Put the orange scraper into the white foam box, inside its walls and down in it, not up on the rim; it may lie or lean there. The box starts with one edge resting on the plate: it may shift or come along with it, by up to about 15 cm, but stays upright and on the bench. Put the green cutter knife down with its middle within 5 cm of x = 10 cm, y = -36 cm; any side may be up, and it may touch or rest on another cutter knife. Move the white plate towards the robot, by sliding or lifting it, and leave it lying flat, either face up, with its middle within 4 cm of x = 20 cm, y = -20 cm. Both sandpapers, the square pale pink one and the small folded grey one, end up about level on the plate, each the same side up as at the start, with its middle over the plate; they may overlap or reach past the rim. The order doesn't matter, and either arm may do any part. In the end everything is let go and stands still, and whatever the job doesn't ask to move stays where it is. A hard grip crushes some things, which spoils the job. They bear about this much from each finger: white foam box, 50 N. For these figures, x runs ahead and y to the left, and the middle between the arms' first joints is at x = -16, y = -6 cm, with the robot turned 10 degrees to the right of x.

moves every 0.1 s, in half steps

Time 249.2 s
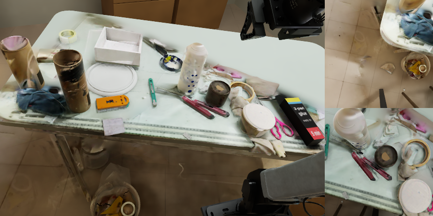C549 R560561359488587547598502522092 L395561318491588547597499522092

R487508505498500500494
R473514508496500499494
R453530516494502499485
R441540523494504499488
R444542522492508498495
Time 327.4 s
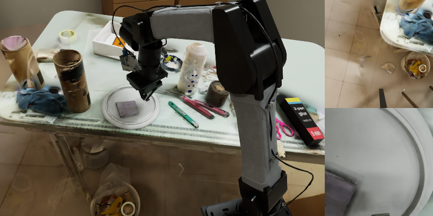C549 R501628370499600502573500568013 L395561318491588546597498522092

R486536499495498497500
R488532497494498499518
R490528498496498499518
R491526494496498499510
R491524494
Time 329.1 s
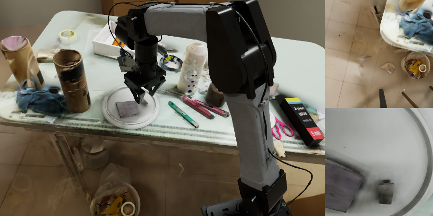C549 R501624367504600496573500569059 L395561318491588546597498522092

R501342486510500509528
R500356490512500511526
R500380492512500511514
R502424492508500508506
R503452495507500506500
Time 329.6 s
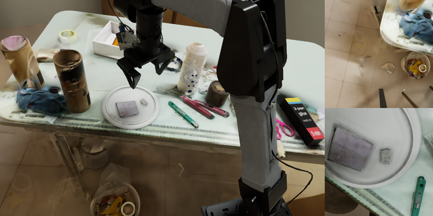C549 R500606366501600499573500569092 L395561318491588546597498522092

R506464493505500505500
R506466493505500505500
R506464493505500505500
R506464493
R505470495
R503480497
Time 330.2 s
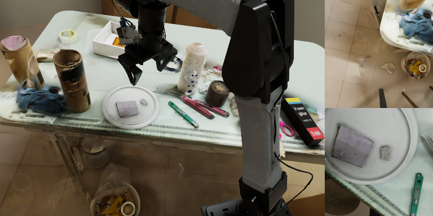C549 R501602365499600501573500569092 L395561318491588546597498522092

R500494498
hold
hold
hold
hold
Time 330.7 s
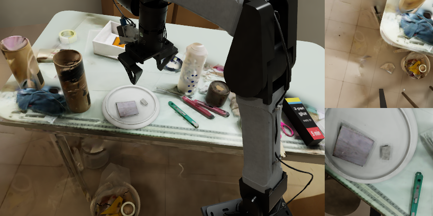C549 R501601365499600501573500569092 L395561318491588546597498522092

hold
hold
hold
hold
hold
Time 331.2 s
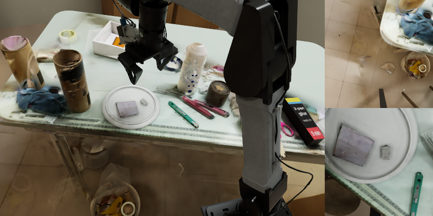C549 R501601365499600501573500569092 L395561318491588546597498522092

hold
hold
hold
hold
hold
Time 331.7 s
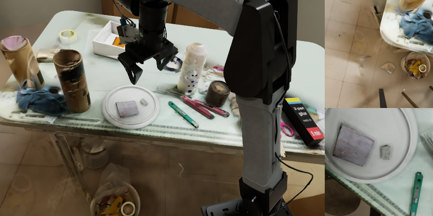C549 R501601365499600501573500569092 L395561318491588546597498522092

done
